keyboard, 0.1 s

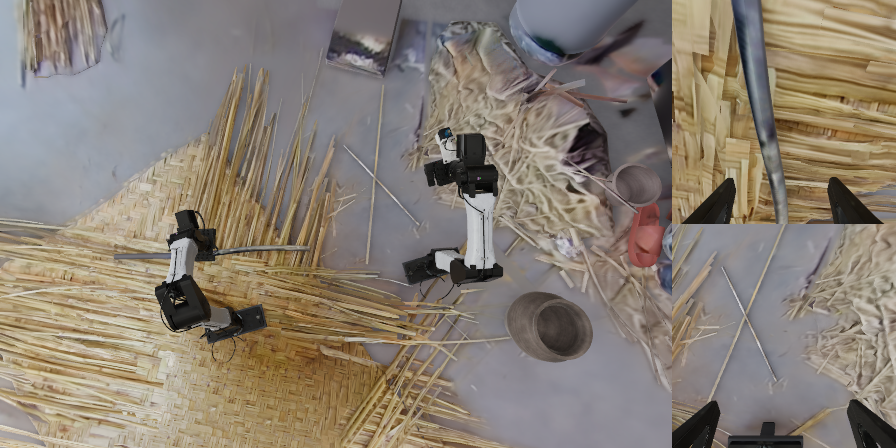R 310 1081 369, -12 90 41, 95 -1 30, 95. L -452 1363 166, 0 100 3, -1 -3 100, 66. Camera 1480, 0 98 18, 100 0 0

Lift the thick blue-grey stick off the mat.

L> d1 f1 s1 x1
